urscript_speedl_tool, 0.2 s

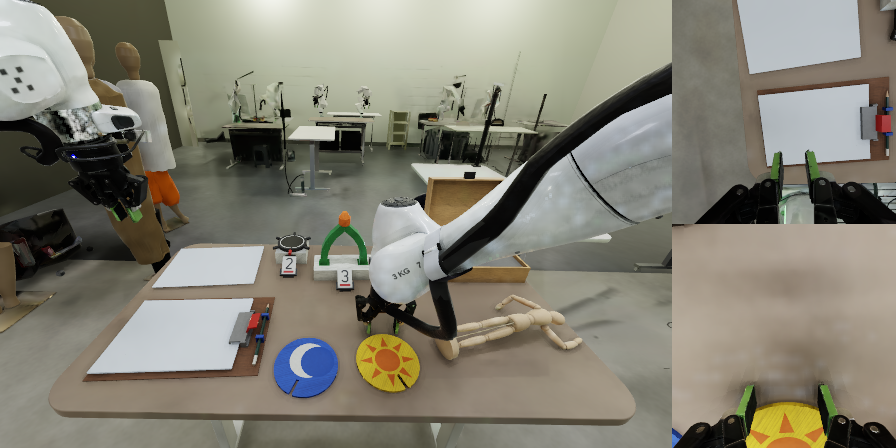R 122 545 477, 0 100 0, 100 0 0, 60. L -429 251 507, 0 98 18, 100 0 0, 22. Camera 555, 1 46 89, 100 -1 0

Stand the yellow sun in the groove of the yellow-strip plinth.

speedl(in_tool([-0.002, 0.000, 0.021, 0.00, 0.00, 0.00]), a=5) # right
rq_move(71) # right
speedl(in_tool([0.000, 0.000, 0.000, 0.00, 0.00, 0.00]), a=5) # left
rq_move(186) # left
